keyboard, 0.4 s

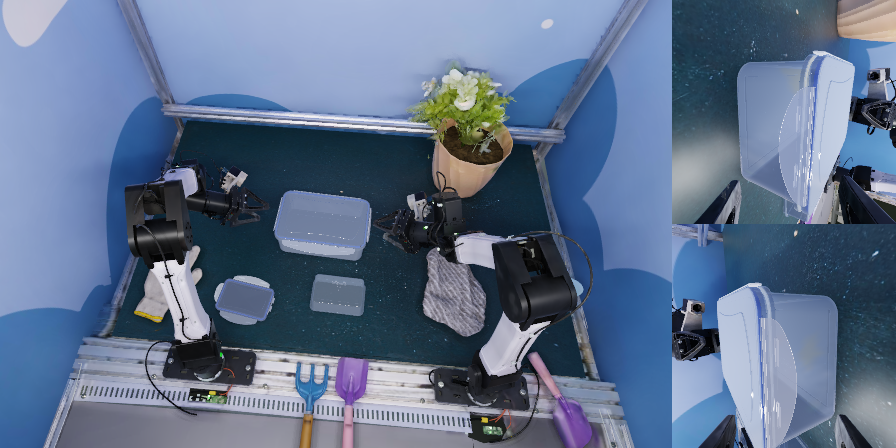R 138 898 536, -79 48 38, 48 87 -10, 57. L -179 897 584, 87 48 10, 48 -87 -3, 57. Camera 987, 2 85 52, 100 -2 0

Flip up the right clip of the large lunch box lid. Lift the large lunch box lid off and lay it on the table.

R> d1
